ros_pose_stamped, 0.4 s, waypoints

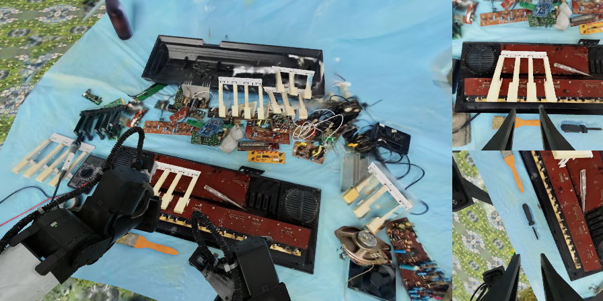R 181 -59 143, 13 34 -93, 93 -36 0, 31. L 298 165 133, 52 1 -85, 5 -100 1, 36. Camera 183 -49 682, 47 13 -87, 26 -97 0
right_pose: {position: {x: 0.1811, y: -0.0585, z: 0.1428}, orientation: {x: -0.811, y: -0.554, z: -0.153, w: 0.107}}
right_gripper: {position: 0.0311}
left_pose: {position: {x: 0.2980, y: 0.1646, z: 0.1333}, orientation: {x: -0.963, y: -0.023, z: -0.270, w: 0.001}}
left_gripper: {position: 0.0357}

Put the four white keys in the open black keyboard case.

right_pose: {position: {x: 0.1813, y: -0.0586, z: 0.1429}, orientation: {x: -0.811, y: -0.554, z: -0.153, w: 0.106}}
right_gripper: {position: 0.0318}
left_pose: {position: {x: 0.2864, y: 0.1789, z: 0.1714}, orientation: {x: -0.964, y: -0.014, z: -0.265, w: 0.003}}
left_gripper: {position: 0.0361}
